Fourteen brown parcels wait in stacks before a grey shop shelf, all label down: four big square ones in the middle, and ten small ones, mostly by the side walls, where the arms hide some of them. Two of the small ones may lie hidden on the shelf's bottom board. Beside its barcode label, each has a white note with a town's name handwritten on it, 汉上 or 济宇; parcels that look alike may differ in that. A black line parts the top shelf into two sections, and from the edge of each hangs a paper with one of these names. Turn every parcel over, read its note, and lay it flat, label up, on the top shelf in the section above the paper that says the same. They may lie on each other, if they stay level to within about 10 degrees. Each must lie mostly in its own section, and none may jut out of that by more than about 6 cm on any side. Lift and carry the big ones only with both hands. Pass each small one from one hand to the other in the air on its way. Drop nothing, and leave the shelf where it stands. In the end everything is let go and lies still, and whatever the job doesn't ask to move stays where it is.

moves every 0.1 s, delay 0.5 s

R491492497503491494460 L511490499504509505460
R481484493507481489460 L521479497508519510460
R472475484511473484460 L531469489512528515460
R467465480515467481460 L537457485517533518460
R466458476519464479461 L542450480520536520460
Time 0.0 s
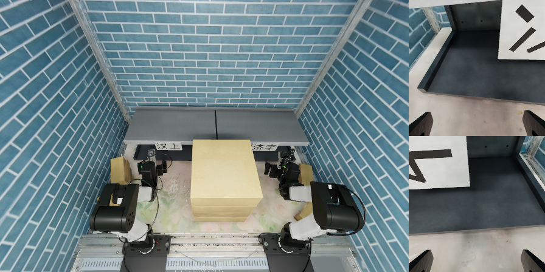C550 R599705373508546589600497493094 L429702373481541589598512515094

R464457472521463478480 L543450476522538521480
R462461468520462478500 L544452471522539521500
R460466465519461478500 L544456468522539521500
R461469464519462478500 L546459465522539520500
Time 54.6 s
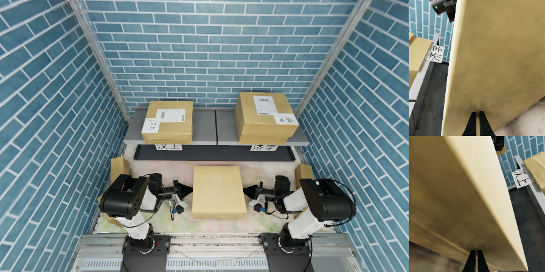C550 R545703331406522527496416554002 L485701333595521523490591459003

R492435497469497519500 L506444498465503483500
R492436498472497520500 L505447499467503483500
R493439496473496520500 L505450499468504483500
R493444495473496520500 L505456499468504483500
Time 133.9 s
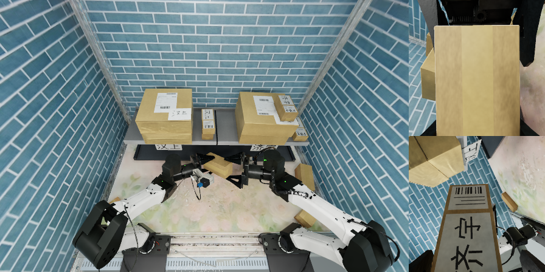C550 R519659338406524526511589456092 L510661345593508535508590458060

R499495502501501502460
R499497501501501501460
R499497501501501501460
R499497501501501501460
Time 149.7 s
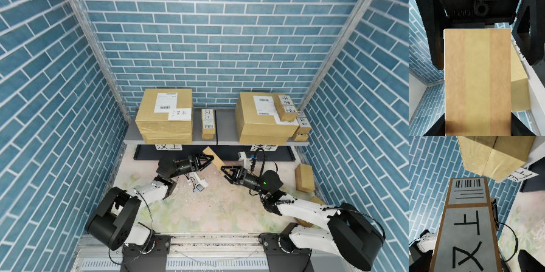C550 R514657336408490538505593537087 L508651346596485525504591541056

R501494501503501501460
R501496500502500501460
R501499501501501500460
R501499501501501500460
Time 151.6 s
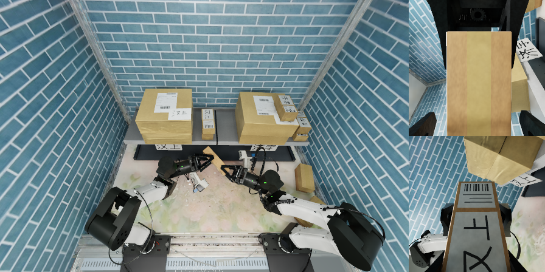C550 R514655337409487539505591541056 L508651345596484524505592540087

R493513530505520466490 L494506499452505486500
R491493539509522463490 L495507500450504485500
R497477551511524462490 L495508500449504485500
R500477557509525461490 L495507500449503484500
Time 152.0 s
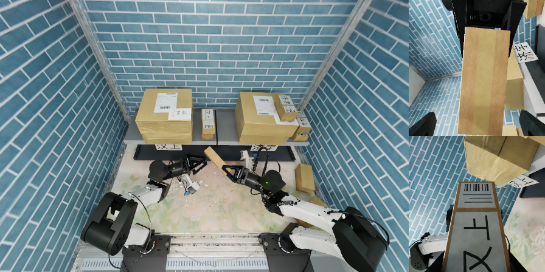C550 R518655338411490544511590542056 L498652343595483524511596526087

R500491564504525458490 L496507499449503484500
R500501566501525457490 L496508499449503484500
R499511566499524457490 L496508499449503484500
R499516564497523458490 L496510499448503484500
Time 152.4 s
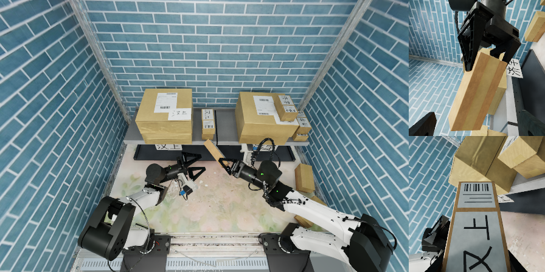C550 R514648346419505558538580546056 L497653341595482525522597487087

R498521559496522459490 L497513499447503484500
R498523554496521461490 L497514499447503484500
R499526545496519463490 L497514500447503484500
R500527538496519464490 L497514500447503484500
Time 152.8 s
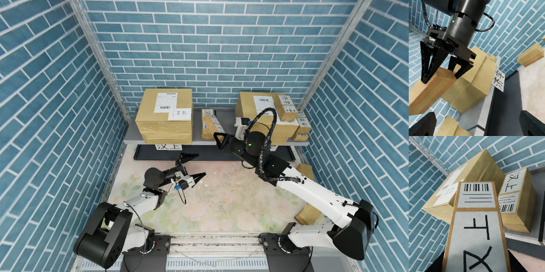C550 R512633367440521577572557540056 L496652338594480528533577446087

R495523528497516472490 L497515500447504483500
R489519520499514478490 L497516499448504483500
R492524508498509485490 L497517499448504484500
R496529502497505490490 L497515498449503484500
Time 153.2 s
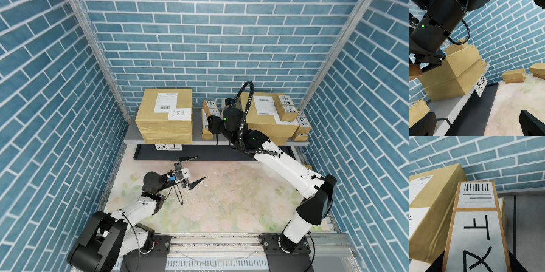C550 R508631388468536588593528523056 L496653335593480531537539416087

R502528499496503492490 L497513498450503484500
R503522501497503495490 L498516499449503484500
R502511501499502498490 L498518499449503484500
R502510500499502498490 L498518499450504484500
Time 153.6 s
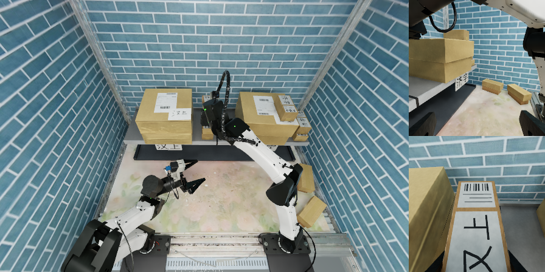C550 R503633399490539592599505509056 L495654332592481535532484407087

R501510500 L497516498456503486500
R501509500 L497513498461503487500
R501506500 L498510498473502491500
R500504500 L499508499482501494500
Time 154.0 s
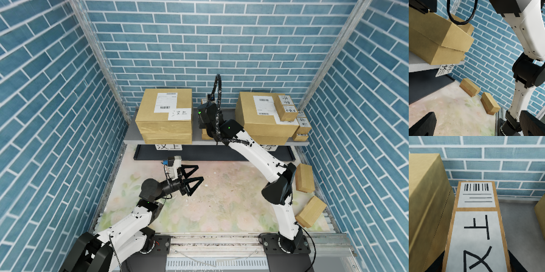C550 R503637399493542591600500508056 L495654329591482537520440423087

R499502500 L500509501489499498500
L499509502493498500500
L499509503496498501500
L499510504497497502500
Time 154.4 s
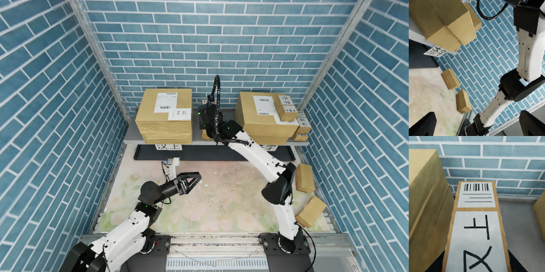C550 R503639399494542590600498507056 L494655327591483539507416447087

L499510505498497502500
L499510504499497502500
L499508503
L500505503
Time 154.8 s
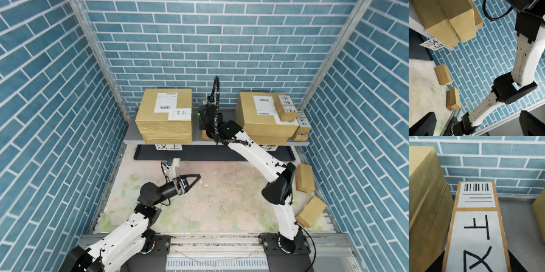C550 R504640399495543590600498507056 L495654326591483538502410456087

L500502502
hold
hold
hold
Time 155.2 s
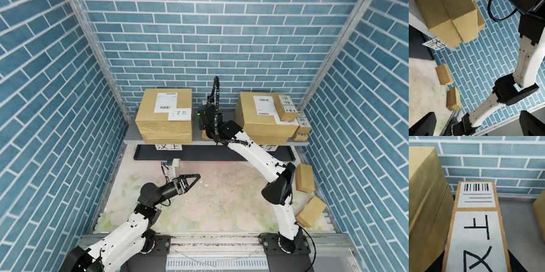C550 R503640399495543590600498507056 L494656326590484540502409458087

R498504502503500502490
R496508503506501504490
R498515501505500503490
R502508497504500503490
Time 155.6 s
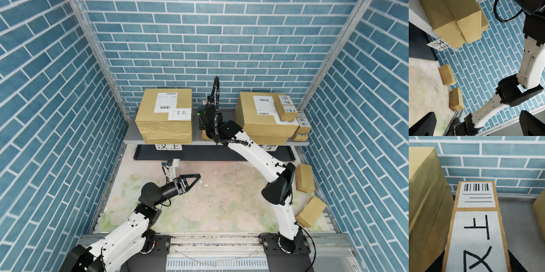C550 R503640399495543590600498506056 L494657327590485541504409458087

R505499494502499501490
R505504493499499498490
R504505494498499497490
R504505494498499497490
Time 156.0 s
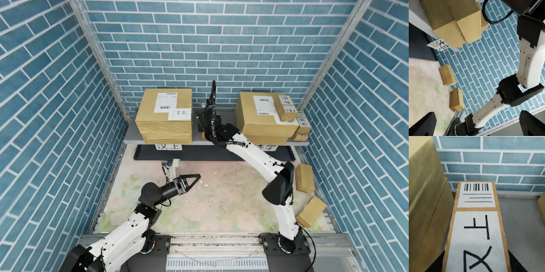C550 R502646400496542591600498506056 L494657327590485541504409458087

R504505494497499497518
R504505494497498497518
R504505494497498497516
R504505494497498497500
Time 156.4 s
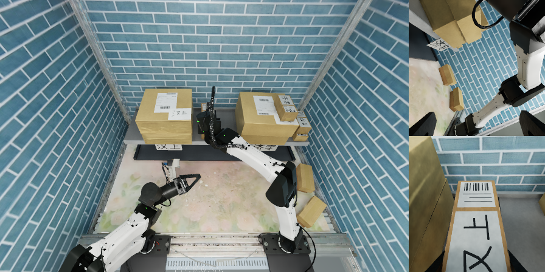C550 R502647400495538592600501505056 L494657327590485541504409458087

R504499495498498498500
R503494496
R502492497
R501496499
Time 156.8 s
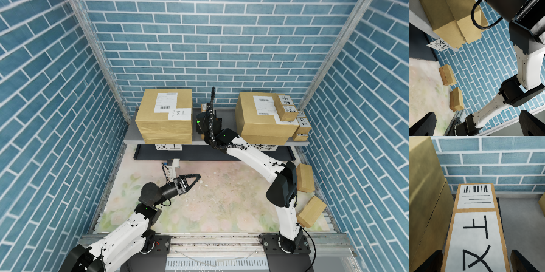C550 R502647399495538592600501505072 L494657327590485541504409458087

R506501487498502499500
R511504475496505498500
R512499456492506500500
R512490444491507505500
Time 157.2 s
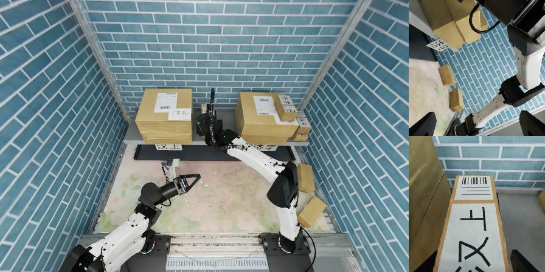C550 R503648398495540592600499506072 L494657327590485541504410457087

R529492440487510508522
R547500441483513510522
R563514448481515508511
R568523453480515506500
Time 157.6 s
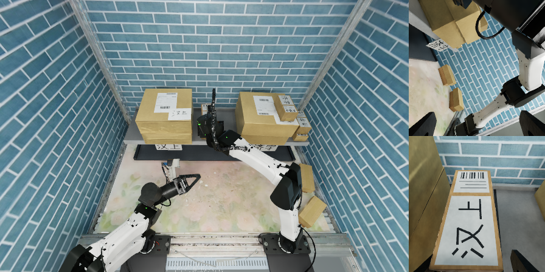C550 R504649393495543590600498506072 L494657327590485541504410457087

R569531457480514504500
R569534460480514503500
R569534460480513502500
R568533459481512502500
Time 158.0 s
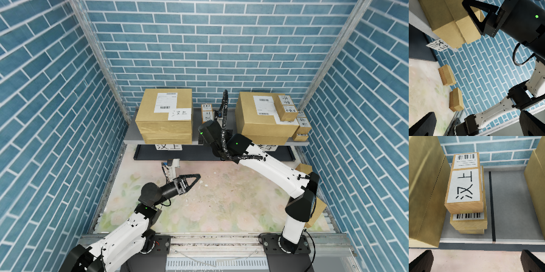C550 R511643374495552585600507502093 L494657327590485541504410457087

R567533459481510501500
R566534459481509500500
R564535459481509500500
R562535458481508500500
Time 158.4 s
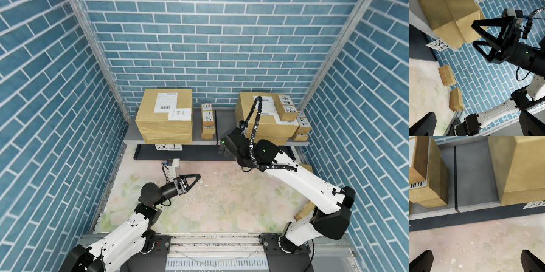C550 R533647359501566575599512488093 L494657327590485541504410457087

R561536458481507499500
R559535458482505499500
R556535458482504499500
R554534458482504499500
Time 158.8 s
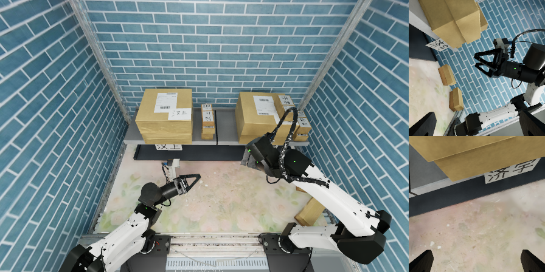C550 R556654345506577564596513476093 L494657327590485541504410457087

R551534461483504498500
R549534463484504498500
R546533468486504498500
R544530471488504498500
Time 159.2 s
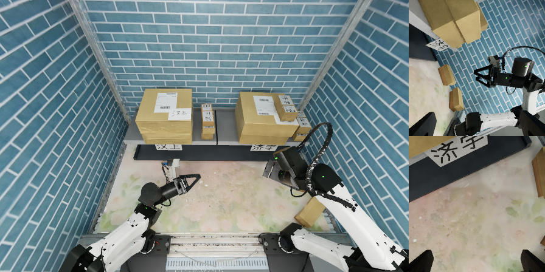C550 R578662332510584553592513462093 L494657327590485541504410457087

R544529474489506499500
R547530477490509500500
R545537482492513502500
R542544487493515505500
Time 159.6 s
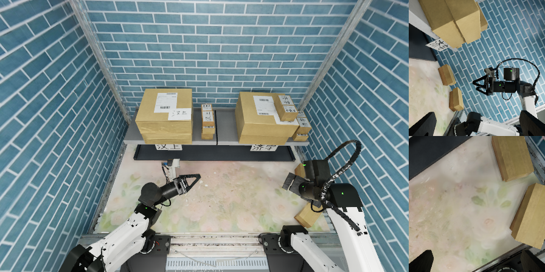C550 R598671319518589542584508447093 L494657327590485541504410457087

R524546494493509507500
R510543499494503508500
R503526502497499505500
R502514503498499503500
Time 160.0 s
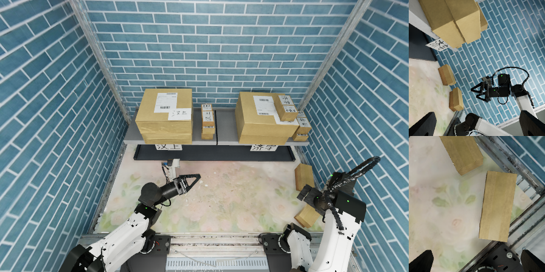C550 R614680307527592529571501430093 L494657327590485541504410457087

R502505504
R501505502498500503500
R500506500498500504500
R499506500498500504500
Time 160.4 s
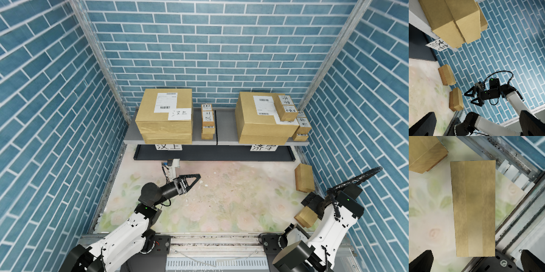C550 R621694302523596518563499422093 L494657327590485541504410457087

R499504500498500503500
R499503500
hold
hold
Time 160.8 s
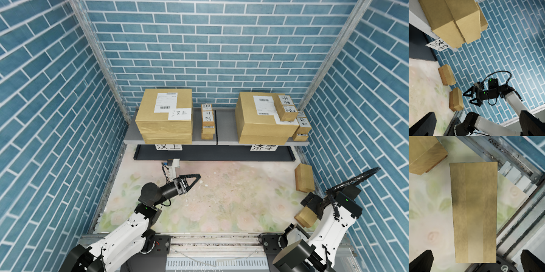C550 R622695303524595519563499423093 L494657327590485541504410457087

hold
hold
hold
R506506506503500497500 L501497503501499500500
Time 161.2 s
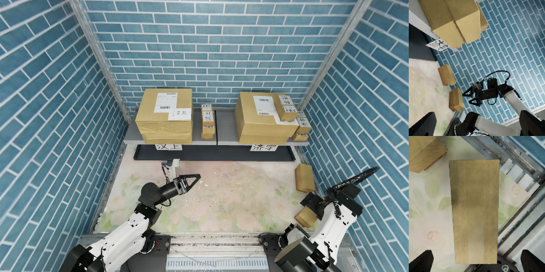C550 R622696303522596517564500423093 L494657327590485541504410457087

R512512512505500495500 L502494506502497499500
R512526512504500496500 L510495507501499499506
R510535511502500497500 L517494507501501500506
R504534505500500500500 L514491505
R501529501498500502500 L506489504503498499500
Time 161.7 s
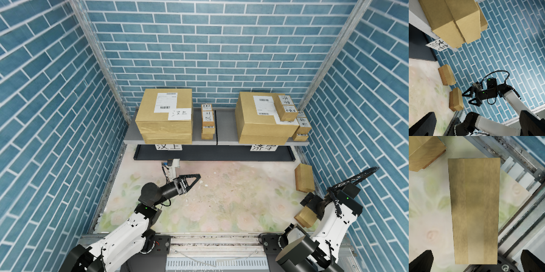C550 R622696303521596517564500423093 L494657327590485541504410458087

R502516501 L500487502505497498500
R503507502 L499488502505497498500
R503502502 L500490502504498499500
R501502500 L500490502504498499500
